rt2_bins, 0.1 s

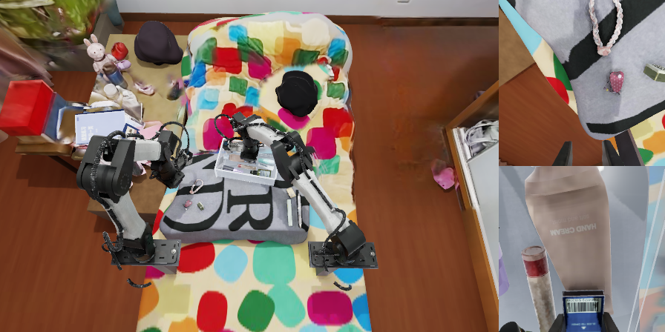R 427 -14 30, -1 0 -100, 98 -18 -1, 26. L 259 270 134, -1 0 -100, -57 -82 1, 22. Camera -188 -24 1132, 47 1 -88, 1 -100 -1

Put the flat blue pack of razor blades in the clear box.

0 128 128 128 128 128 128 255 128 128 128 128 128 128 198
